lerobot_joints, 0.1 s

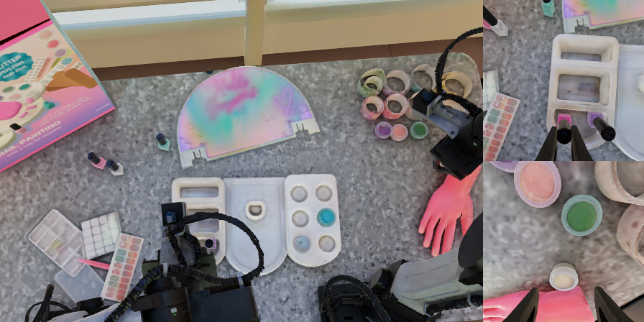R joints -34 99 60 -52 0 -71, 235 -390 39, -2 0 -100, 60 -80 -1, 54. L joints -83 65 34 -56 -34 -83, 114 84 82, 56 3 -83, 2 -100 -2, 14. Camera 56 -4 815, 25 -2 -97, -9 -100 0
{"right_j1.pos": -34.0, "right_j2.pos": 98.5, "right_j3.pos": 60.0, "right_j4.pos": -52.4, "right_j5.pos": 0.5, "right_j6.pos": -71.0, "right_grip.pos": 58, "left_j1.pos": -83.0, "left_j2.pos": 64.8, "left_j3.pos": 33.7, "left_j4.pos": -56.1, "left_j5.pos": -34.4, "left_j6.pos": -82.9, "left_grip.pos": 15}

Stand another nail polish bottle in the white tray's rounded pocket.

{"right_j1.pos": -34.0, "right_j2.pos": 98.8, "right_j3.pos": 57.0, "right_j4.pos": -48.4, "right_j5.pos": 0.5, "right_j6.pos": -73.0, "right_grip.pos": 58, "left_j1.pos": -80.3, "left_j2.pos": 63.4, "left_j3.pos": 32.4, "left_j4.pos": -53.5, "left_j5.pos": -34.0, "left_j6.pos": -80.3, "left_grip.pos": 9}
